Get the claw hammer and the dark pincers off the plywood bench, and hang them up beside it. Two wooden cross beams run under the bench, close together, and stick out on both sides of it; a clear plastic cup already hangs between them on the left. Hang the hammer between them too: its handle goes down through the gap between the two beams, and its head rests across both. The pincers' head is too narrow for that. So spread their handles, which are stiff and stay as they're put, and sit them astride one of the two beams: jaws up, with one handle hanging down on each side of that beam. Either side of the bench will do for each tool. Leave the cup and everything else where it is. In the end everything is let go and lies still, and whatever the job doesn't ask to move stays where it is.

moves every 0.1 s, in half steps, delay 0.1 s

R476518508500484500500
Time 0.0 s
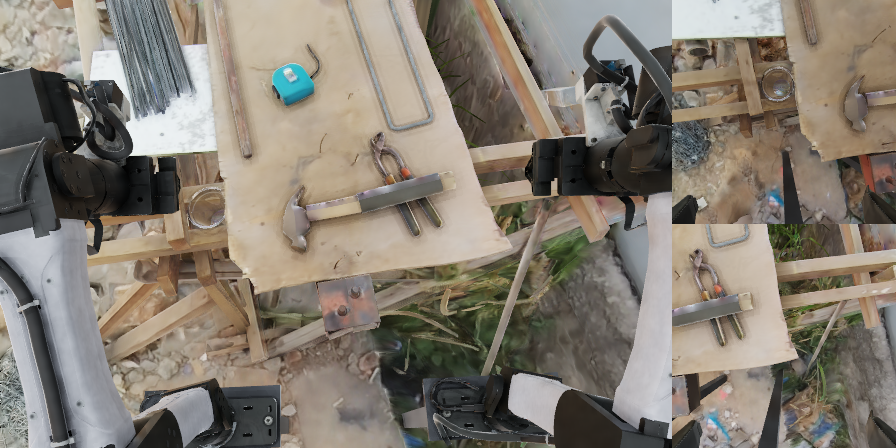C567 R569643330497589545600501505092 L432645324501589545600497503092

R452534515500468500500
R453534511498468500500
R443534509500464500495
R436536514502458500495
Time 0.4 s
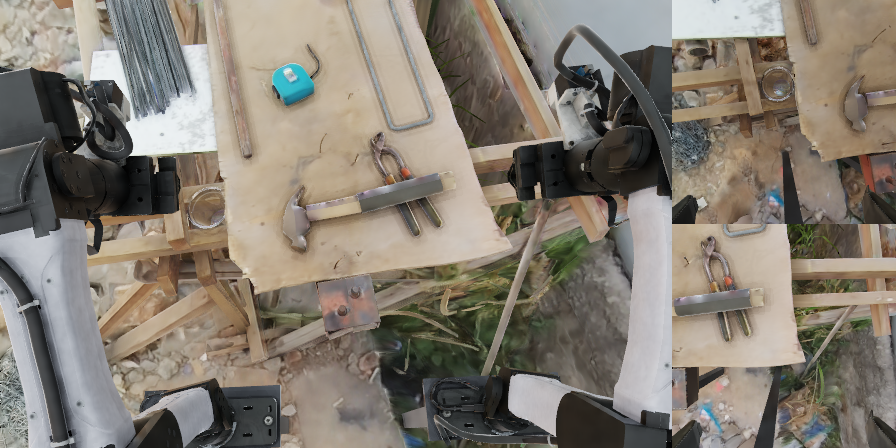C567 R563648333492590543598500518090 L432645324501589545600497503092

R443530509502464500500
R441532509502462502500
R436536514502456502500
R446532508500462502500
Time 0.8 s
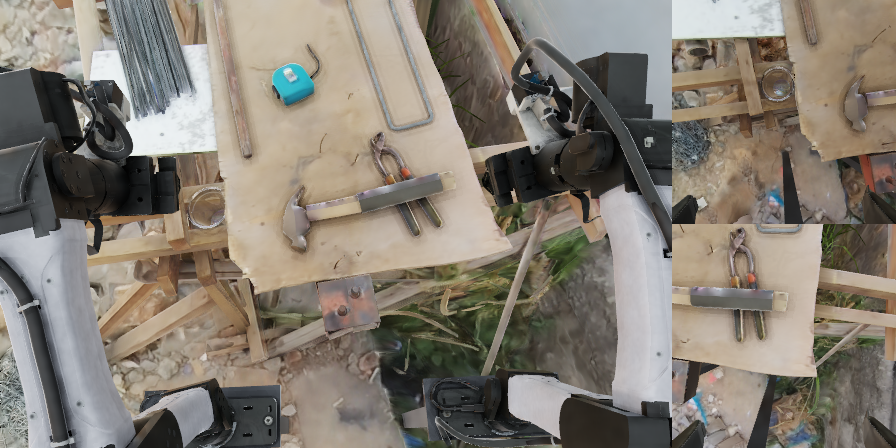C567 R554654335484590541593500537087 L432645324501589545600497503092

R441538511500460502494
R434544516500456502494
R443538509498462502500
R441542509498460502500
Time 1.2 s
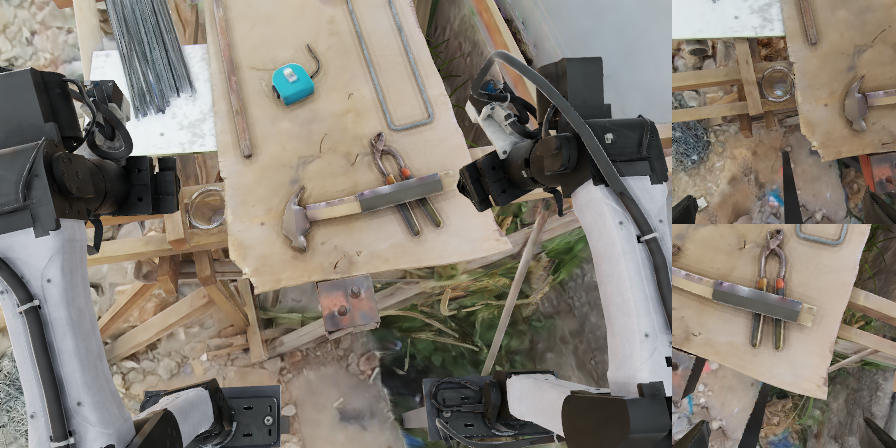C567 R546661338477590536584500554082 L432645324501589545600497503092

R434542514500456502500
R443538509500462502500
R442544507498460502494
R435544510500456502494
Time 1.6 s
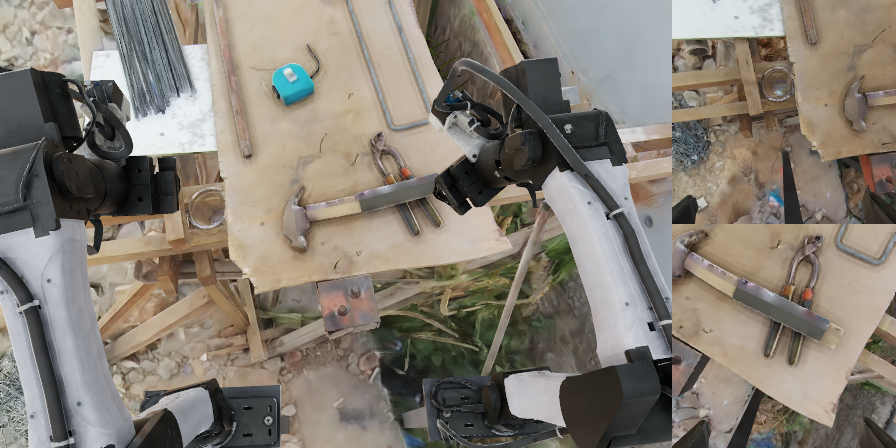C567 R539666340471590532573499569079 L432645324501589545600497503092

R444536507497462504500
R440542507495460503500
R433544509497456504500
R441536509499462504500
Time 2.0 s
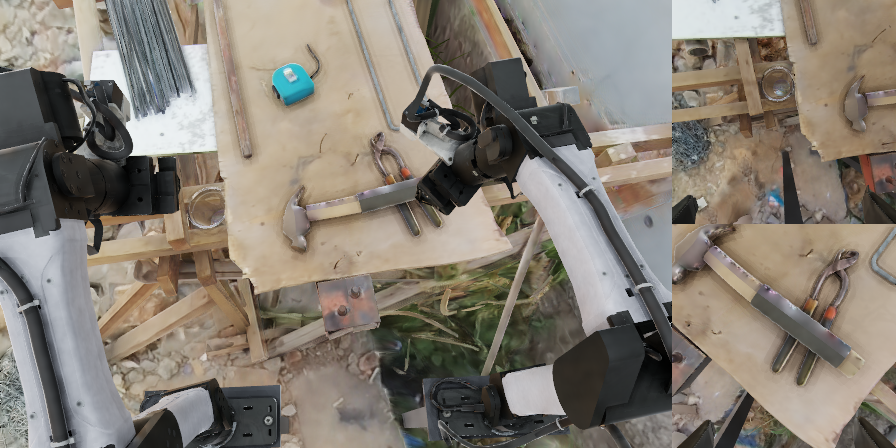C567 R530673343466591524558500582076 L432645324501589545600497503092

R439536509499458504494
R434534514503454505494
R440526513503462505500
R438524516503458505500
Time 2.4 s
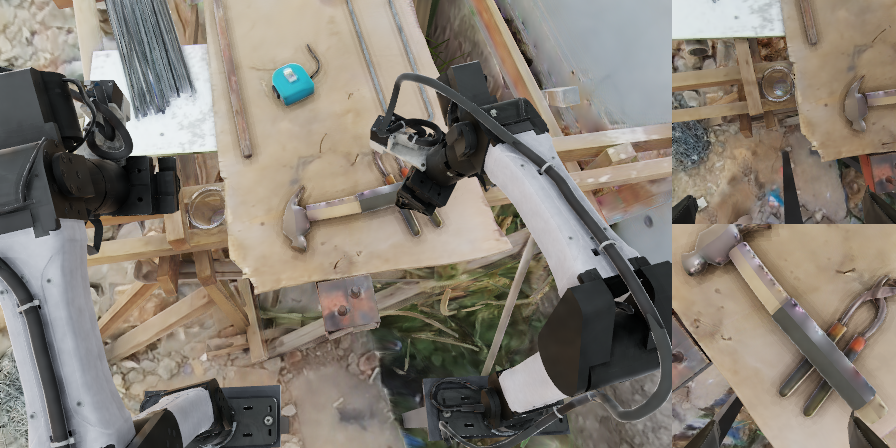C567 R522682344463592513540503592071 L432645324501589545600497503092

R430520523505456505500
R439516521505462507500
R435524518505460507495
R431524521505454507495
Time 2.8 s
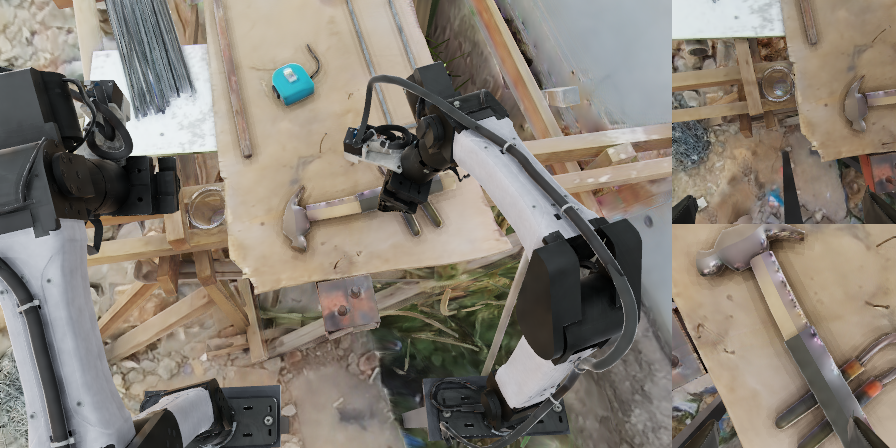C567 R514688346462592506523503597068 L432645324501589545600497503092

R437518520505462507500
R440524515503460507500
R442520513503462507500
R440520515503462507500
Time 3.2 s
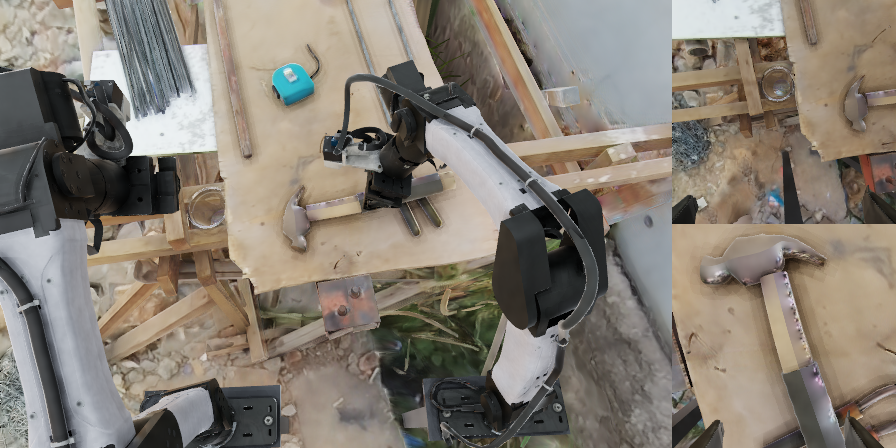C567 R506693350461592499504502600066 L432645324501589545600497503092

R454512505503472507500
R460508505503476507494
R464504507501478506494
R462508507501478506500
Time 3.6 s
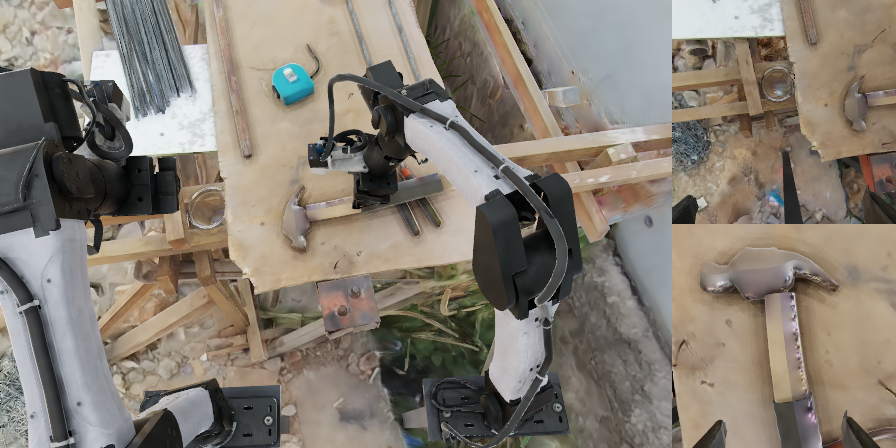C567 R501696352461592495491502600061 L432645324501589545600497503092

R464510505499480506500
R469506502499482506500
R469504504500484508500
R471504505500486508500
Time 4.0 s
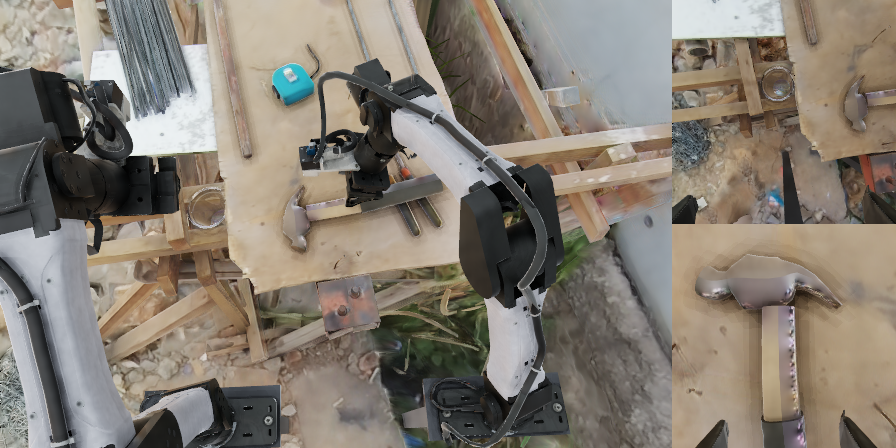C567 R498699353462592492484502599061 L432645324501589545600497503092

R469504502499486506500
R473502501499488506500
R478500500499490506500
R482496499499494506500
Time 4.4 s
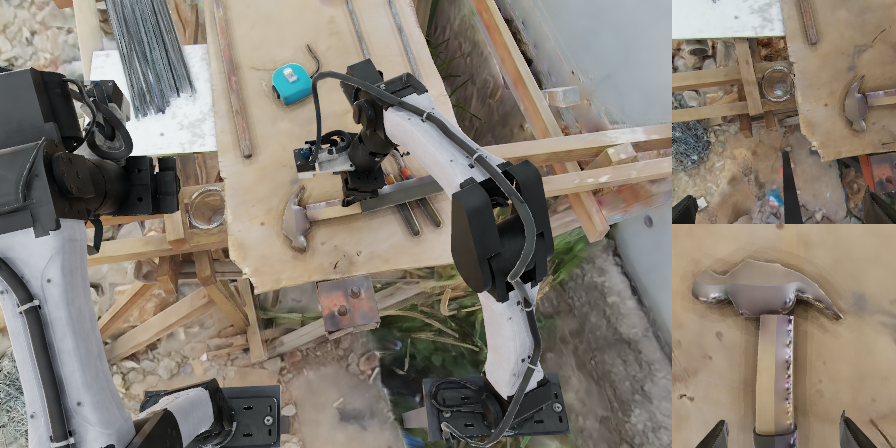C567 R496700353462592490479502598061 L432645324501589545600497503092

R484496501499496506500
R484496499499496506500
R484496499499496506500
R486496497499496506500
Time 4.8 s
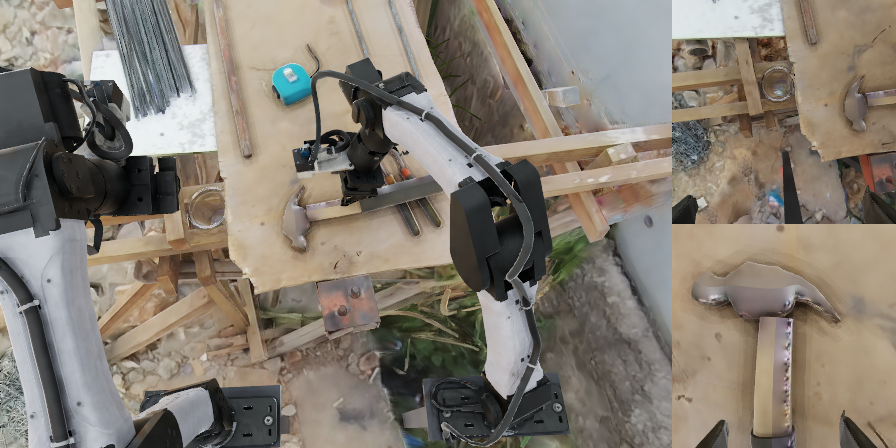C567 R495700353461592490478502598061 L432645324501589545600497503092

R490498498
R496498499
hold
hold
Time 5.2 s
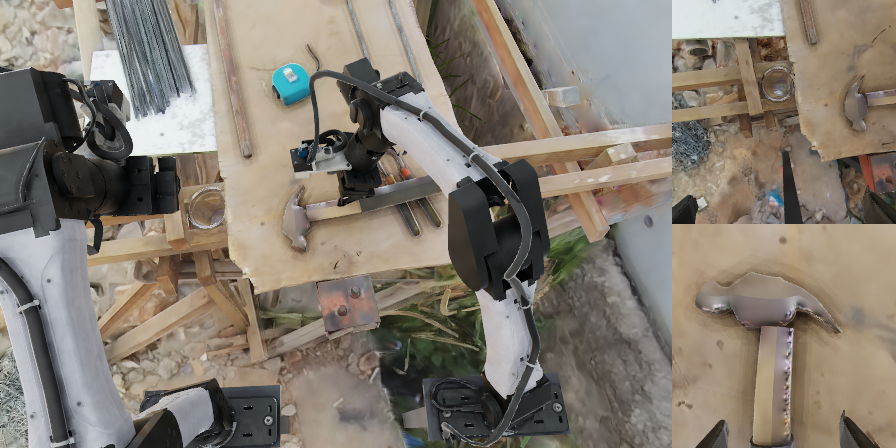C567 R494699353460591489477502597061 L432645324501589545600497503092

hold
hold
R489528492
R479550484
R480556476
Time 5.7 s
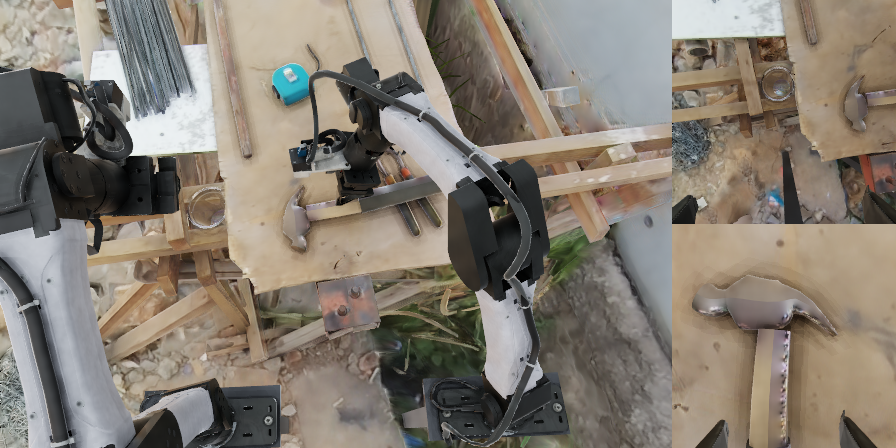C567 R491702353458590490475499597061 L432645324501589545600497503092

R487560471493504495500
R492556480495506495500
R493554482493508495500
R499544484493506495500
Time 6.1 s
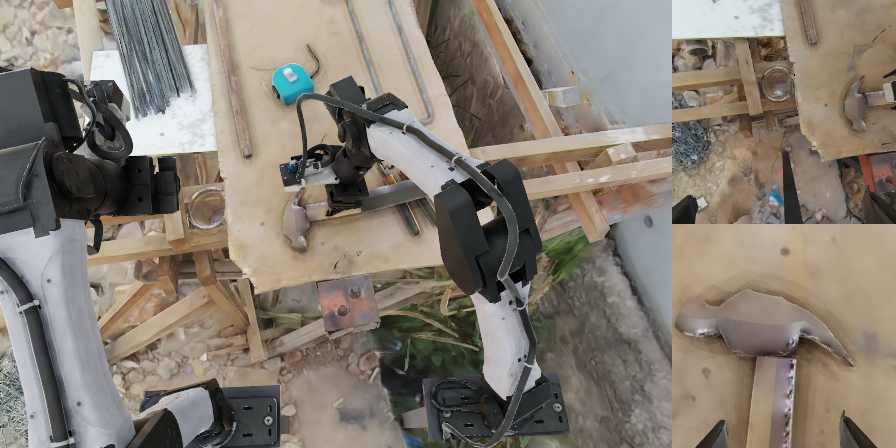C567 R488708351458590490475499597061 L432645324501589545600497503092

R501540486493506495500
R502536488495506495500
R502536488495506495500
R503536486495504495500
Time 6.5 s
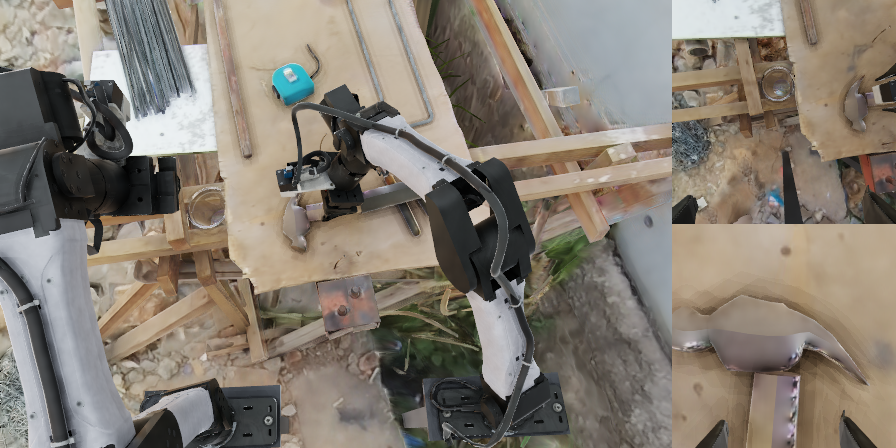C567 R486712351458590490475500597061 L432645324501589545600497503092

R503534486495504495500
R503534486495504495500
R505534487495504495500
R506528489495506493500
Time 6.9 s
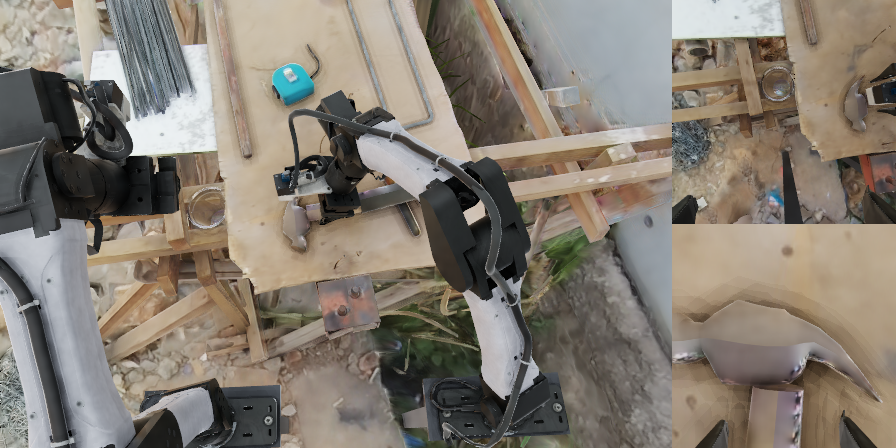C567 R485714350458590490475500597061 L432645324501589545600497503092

R508524489495506493500
R510518490497504495500
R510518492497504495500
R512518492497504495500
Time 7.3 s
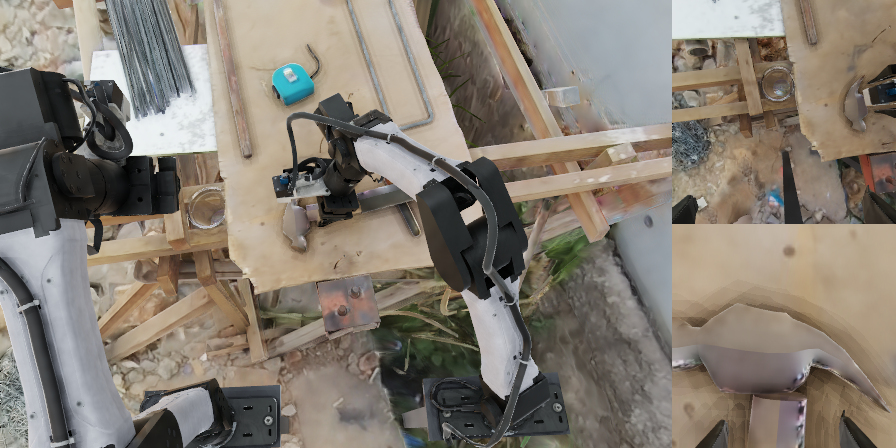C567 R485715350458590489476501597061 L432645324501589545600497503092

R512516492497504495500
R509514494497504495500
R507508497
R504504501
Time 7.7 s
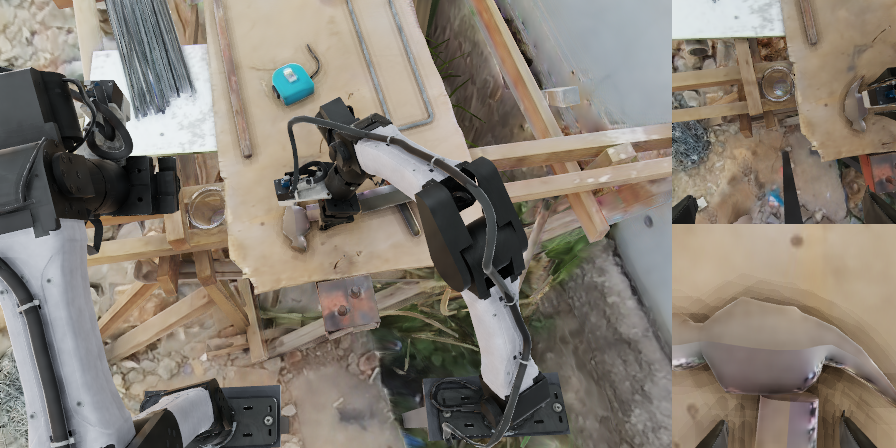C567 R486717349459591488477502597061 L432645324501589545600497503092

R504502501
hold
hold
hold
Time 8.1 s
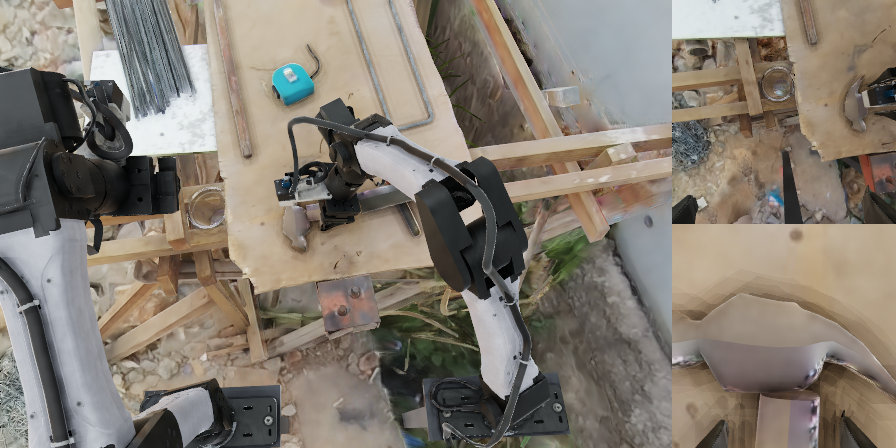C567 R486717349460591488477503597061 L432645324501589545600497503092

R500500500500500500460
R500500500500500500460
R500500500500500500461
R500500498500500500467
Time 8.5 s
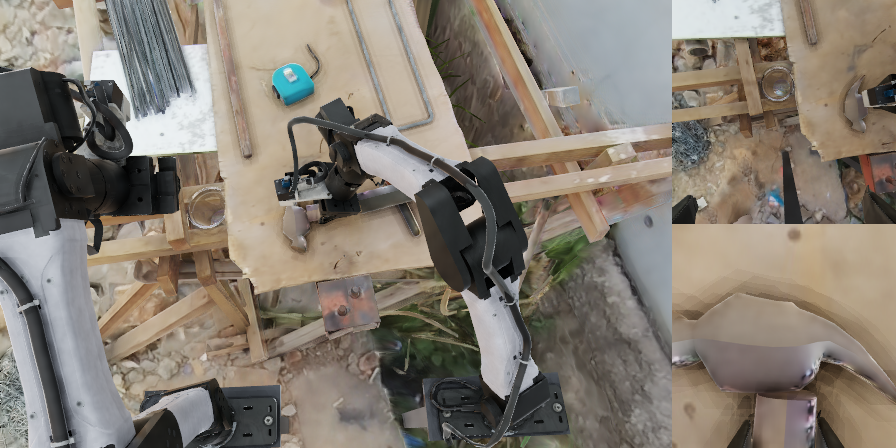C567 R486717349460591489477502597034 L432645324501589545600497503092

R500500498500500500467
R502500498500500500467
R500484498 L502498500
R500470498 L504496503502502498500
R496440499 L505492505504502499495
R493410503501500504490 L509488508505504497495
R486394511508500510490 L511486508507504497500
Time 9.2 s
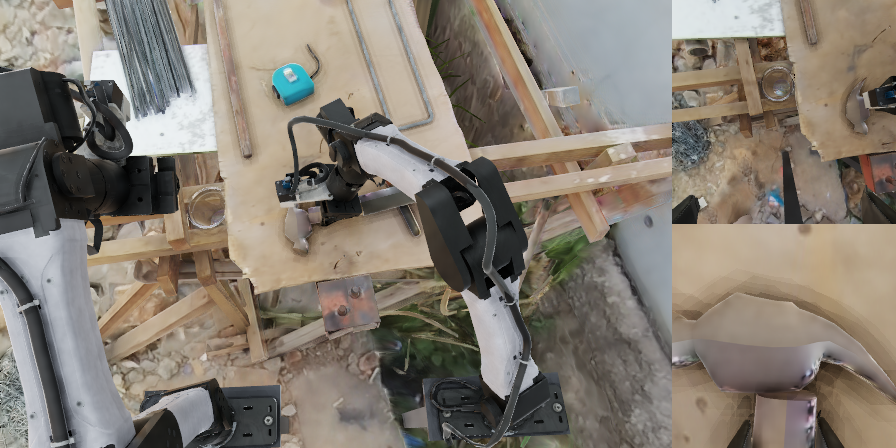C567 R489716345466592483478510597034 L432645324501589545600497503088

R466368528518502524490 L514482511509506496500
R455342534519502536490 L518476514511506496500
R453346532521502537490 L516476513511506496500
R454356528519500536490 L514476513511506496500
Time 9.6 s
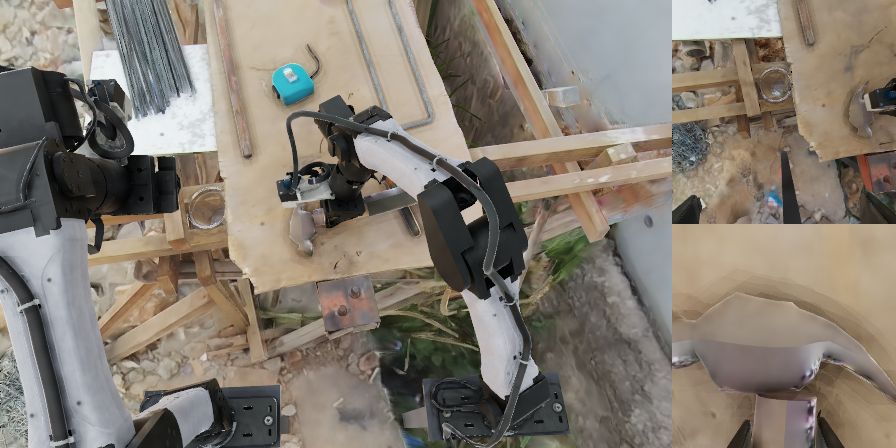C567 R489713346466592483479510597034 L433645325503589546600496502088

R453346523521500539490 L514476513511506496500
R455356522519500538490 L512478512511504498494
R457360522519500536490 L510480512509504498494
R453336523521502547490 L516474513511506496500
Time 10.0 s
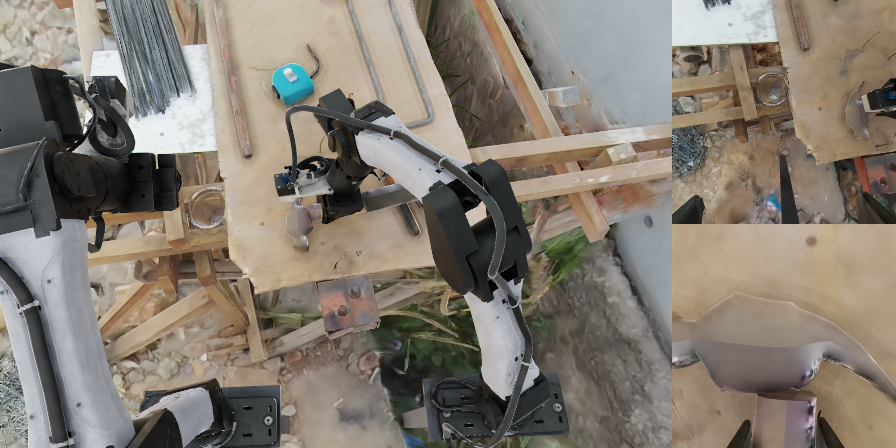C567 R488710346463592484479509597034 L434644325504588547600495501082

R455342524520502545490 L514474513511506496500
R459348521518500542490 L514478511511506496500
R463362521519500538490 L510482510509504498500
R461344523520502547490 L516476513511506496500
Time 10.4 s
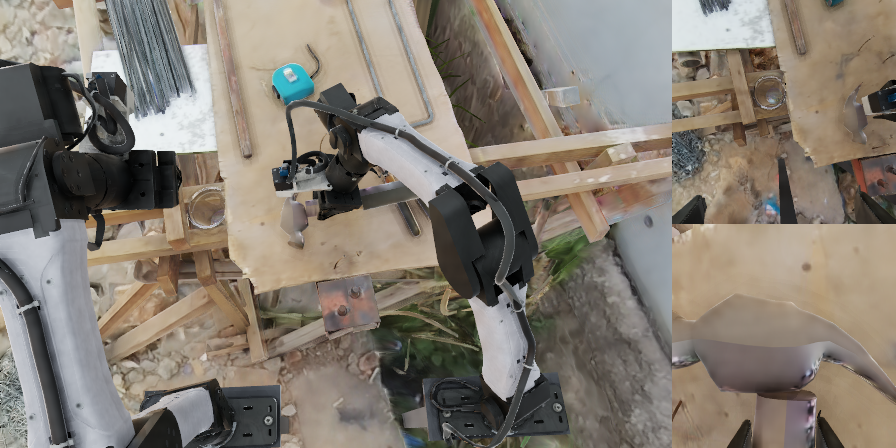C567 R486706346459590484480508598034 L434643326505587549600495500082

R463346523520502545490 L516476511511506496500
R465348522520502543490 L514478511511506496500
R468360518519500536490 L511480508509504498500
R466356518519500540490 L514476511509506498500
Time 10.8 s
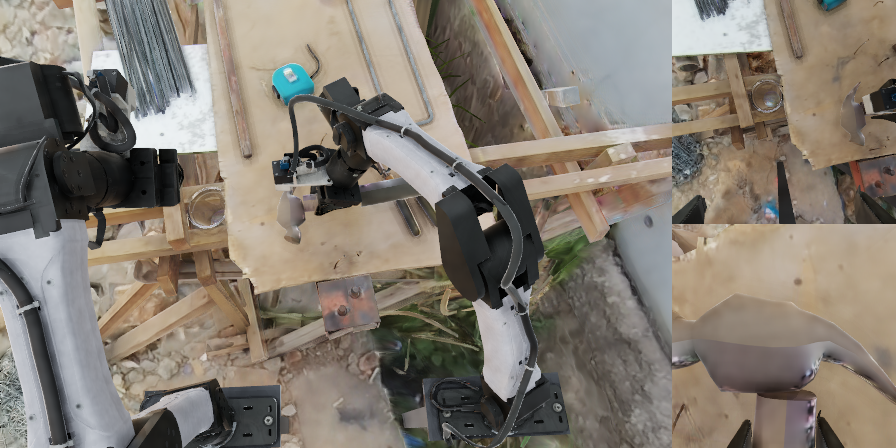C567 R485702347454588486481506598034 L435642327506587550600494499082

R466360518519500540490 L512478511509506498500
R468360518519500538490 L513480509509504498500
R464334517521502549490 L516476511511506496500
R464338517521502547490 L516476511511506496500
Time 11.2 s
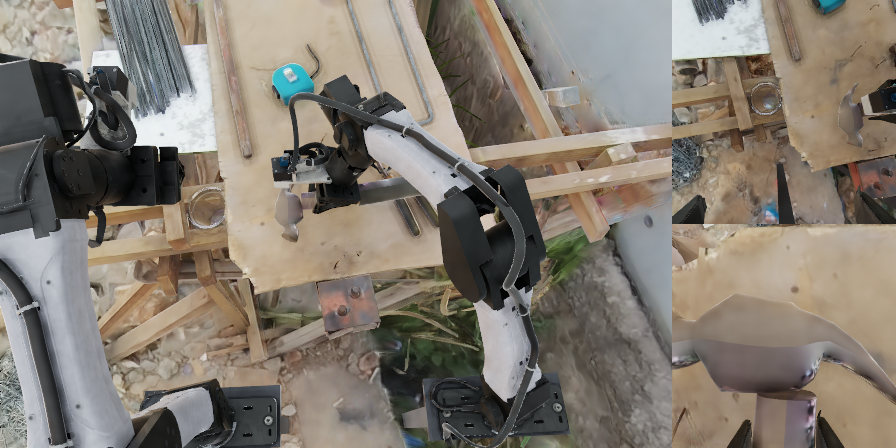C567 R484701348451586487482505598034 L436642327507586551600494498082

R469344514520500545490 L515478509509506496500
R468332506517500550490 L518472512511506496500
R471346505516500546490 L516474511511506496500
R473354503516498542490 L514478511511506496500
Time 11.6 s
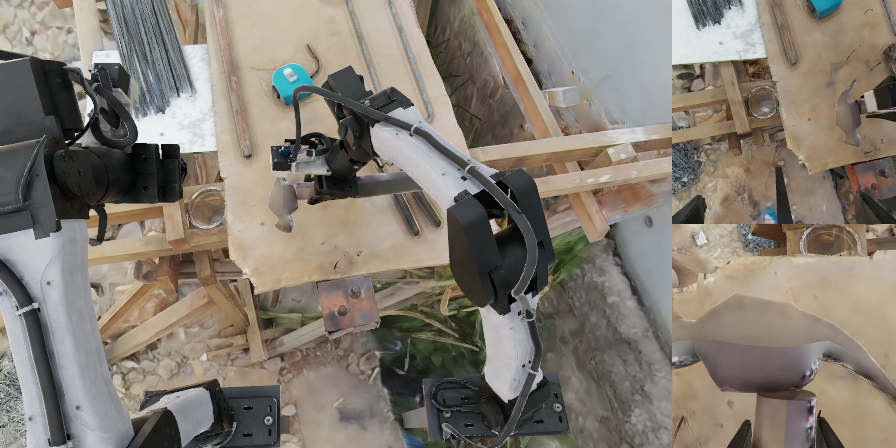C567 R482694350444582491485500599034 L437640328508585552600493496082

R476350499516498544490 L514476511511506496500
R476360499517498540490 L515478509509506496494
R471336501517500550490 L518472512511508496494
R474340497516498546490 L518474512511506496500
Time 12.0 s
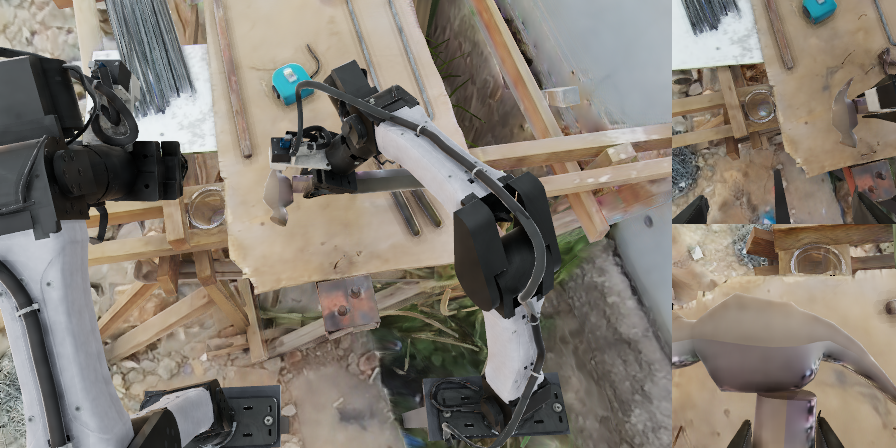C567 R481691350439579494486497599034 L438639329509584554600492495077

R478348496514496543490 L514478511511506496500
R474330495517498550490 L518474514511506496500
R476340495518498546490 L516476511511506496500
R481346492516496542490 L515476509509506496500
